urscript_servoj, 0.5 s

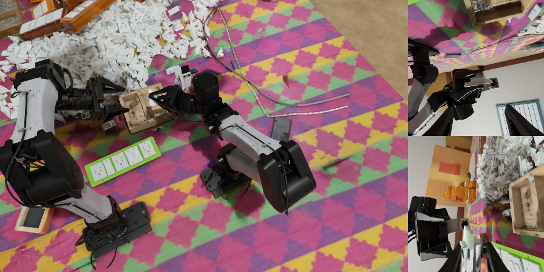R joints 7 47 15 17 -40 70, 263 -61 189, 67 72 -19, 1 -26 -97, 29. L joints -5 94 79 -76 61 -77, 274 28 224, -9 -87 -49, 96 -20 18, 63. Camera -197 4 864, 38 -19 -91, -45 -90 1
servoj([0.1138, 0.8141, 0.2601, 0.3048, -0.6967, 1.2157]) # right
rq_move(176) # right
servoj([-0.0863, 1.6444, 1.3755, -1.3238, 1.0613, -1.3365]) # left
rq_move(85) # left

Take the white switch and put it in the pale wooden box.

servoj([0.1391, 0.8753, 0.2532, 0.4320, -0.7251, 1.2107]) # right
rq_move(213) # right
servoj([-0.1077, 1.6696, 1.4090, -1.3635, 1.1054, -1.3544]) # left
